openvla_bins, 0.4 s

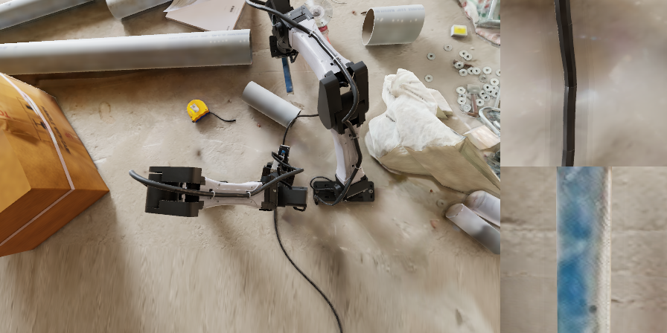R 119 -405 823, 8 -22 97, 98 -14 -11, 24. L 108 -6 809, 27 -52 81, 96 24 -16, 41. Camera 849, -10 -12 -99

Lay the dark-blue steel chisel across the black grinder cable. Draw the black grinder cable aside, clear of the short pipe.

128 128 128 128 128 128 0 130 122 136 127 128 128 116
